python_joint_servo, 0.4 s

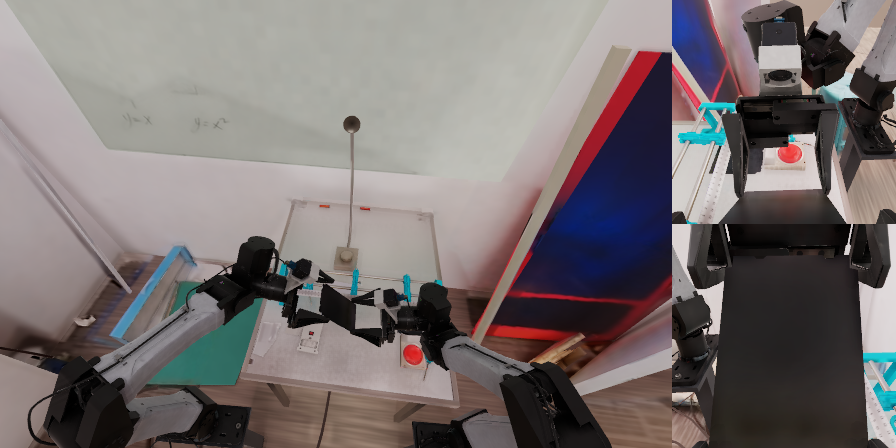R joints 23 81 27 41 -66 -10, 226 -44 204, 0 100 -8, 100 0 -3, 77. L joints -27 75 54 -13 62 29, 229 28 276, -4 -96 -26, -100 3 1, 95. Camera -64 -4 883, 65 3 -76, 7 -100 2
right.servo_j([0.404, 1.413, 0.475, 0.724, -1.155, -0.173])
right.gripper.move(0.077)
left.servo_j([-0.464, 1.304, 0.950, -0.224, 1.074, 0.499])
left.gripper.move(0.095)

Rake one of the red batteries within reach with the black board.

right.gripper.move(0.064)
left.servo_j([-0.467, 1.304, 0.924, -0.200, 1.056, 0.477])
